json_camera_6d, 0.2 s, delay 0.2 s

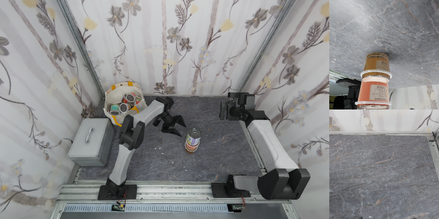R 362 41 820, 0 -14 99, 100 0 1, 74. L 110 129 862, 55 73 41, 45 -67 59, 73. Camera 882, 2 -64 -77
{"right": {"position": [0.362, 0.041, 0.820], "rotation": [0.004, -0.990, -0.142, 1.000, 0.004, 0.005], "gripper": 0.074}, "left": {"position": [0.110, 0.129, 0.862], "rotation": [-0.706, 0.139, 0.694, 0.447, -0.673, 0.589], "gripper": 0.073}}

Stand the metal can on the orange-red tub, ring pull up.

{"right": {"position": [0.362, 0.041, 0.820], "rotation": [0.004, -0.990, -0.141, 1.000, 0.004, 0.006], "gripper": 0.074}, "left": {"position": [0.097, 0.089, 0.829], "rotation": [-0.630, 0.115, 0.768, 0.448, -0.754, 0.480], "gripper": 0.074}}
